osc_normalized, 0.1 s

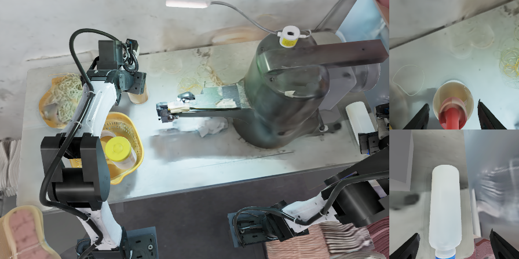R 206 -586 87, 64 -31 -70, -6 -93 36, 86. L 494 119 109, 53 -22 -82, -40 -92 -1, 57. Camera -18 17 874, 38 -7 -92, -16 -99 1

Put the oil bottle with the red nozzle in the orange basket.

[0.000, 0.000, 0.000, 0.000, 0.000, 0.000, -0.87, 0.000, -0.001, -0.002, 0.001, -0.002, -0.014, -0.27]
